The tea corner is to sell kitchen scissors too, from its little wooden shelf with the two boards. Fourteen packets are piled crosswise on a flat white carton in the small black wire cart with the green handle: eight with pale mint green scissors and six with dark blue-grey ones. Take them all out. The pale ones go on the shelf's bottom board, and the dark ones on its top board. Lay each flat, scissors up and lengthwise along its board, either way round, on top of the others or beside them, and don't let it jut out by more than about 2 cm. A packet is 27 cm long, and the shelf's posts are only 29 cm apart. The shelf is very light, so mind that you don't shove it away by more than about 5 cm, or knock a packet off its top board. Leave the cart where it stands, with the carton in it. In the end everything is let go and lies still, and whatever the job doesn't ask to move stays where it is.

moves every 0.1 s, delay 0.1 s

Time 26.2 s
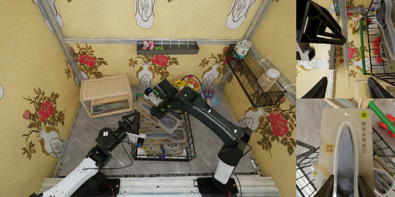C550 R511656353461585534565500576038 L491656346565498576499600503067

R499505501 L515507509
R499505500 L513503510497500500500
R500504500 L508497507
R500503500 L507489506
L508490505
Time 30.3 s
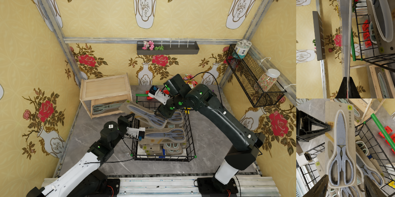C550 R517648348451582528547497588062 L480663356542520589485598485003

R510506484501477504500 L455486509498479493498
R511510483501476504500 L454485509498478493498
R509509485501479504500 L459486508499481493498
R509511487500480504500 L456484508500480492498
R509515486500480504500 L454484508500479492498
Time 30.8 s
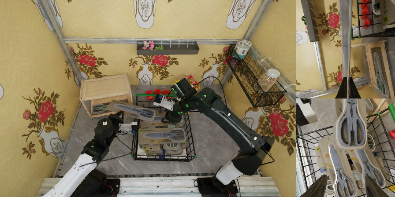C550 R523655345449584518529497596062 L466662359522524595487597478003

R507511488500484504500 L463484507501482492498
R506511488500485504500 L464483507501482492498
R504510488500485505500 L463485507501482492498
R506514488499486504500 L459486509501481492498
R506515488499487504500 L459487509501481492498
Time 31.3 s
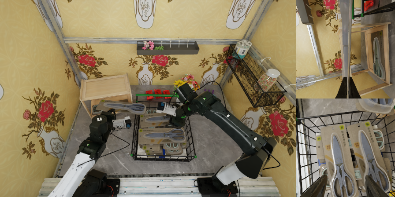C550 R529665342450586509514498599062 L451659362501528596492596472003

R504512489499488504500 L464488508501483492498
R504510489499489505500 L468487507502484493498
R502507490499490505500 L471487506503486493498
R502506491498491505500 L473487506504487493498
R500500492498493506500 L479488504504489493498
